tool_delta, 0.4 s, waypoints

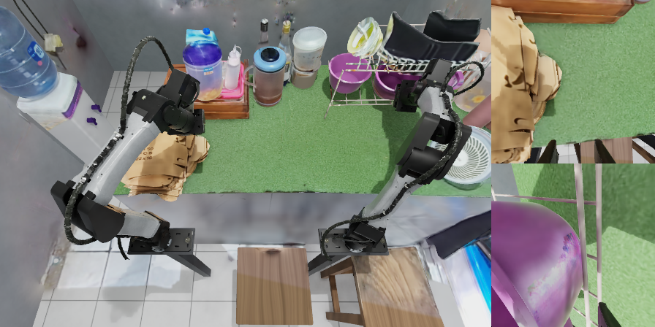R 519 755 661, 3 76 65, -9 65 -75, 36. L -162 656 469, 13 89 44, 99 -13 -3, 31. Camera 901, -2 88 47, 100 2 0

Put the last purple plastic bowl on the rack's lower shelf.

R506453503541503498491 L500500500500500500499
